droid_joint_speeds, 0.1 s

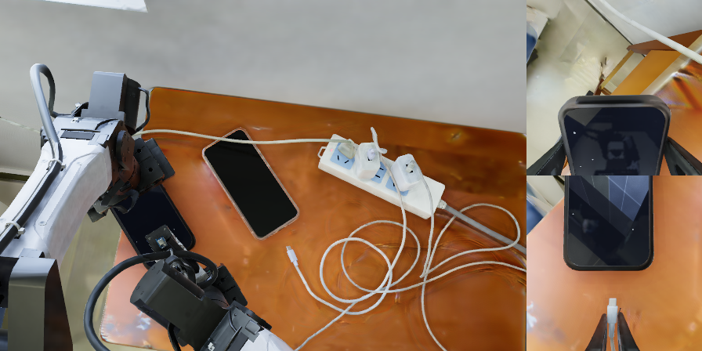R joints 62 112 65 -17 10 18, 232 144 23, 36 31 -88, 66 -75 0, 8. L joints 3 112 72 -46 -3 -37, 362 261 19, 7 7 -100, 65 -76 -1, 85. Camera 165 35 846, 28 4 -96, 13 -99 0

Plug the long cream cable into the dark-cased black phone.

[-0.01, 0.07, 0.07, 0.01, 0.00, -0.01, 1.00, 0.04, 0.00, 0.00, 0.00, 0.00, 0.04, 0.53]
